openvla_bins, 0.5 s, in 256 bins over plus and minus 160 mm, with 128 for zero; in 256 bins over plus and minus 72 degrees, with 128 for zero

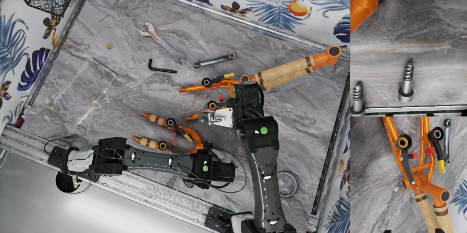R 179 -17 936, 2 -19 98, -8 -98 -19, 40. L 69 210 1094, -2 32 95, 93 36 -10, 30. Camera 1181, 0 -25 -97

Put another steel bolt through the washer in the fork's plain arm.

128 128 128 128 128 128 108 128 128 129 128 128 128 80
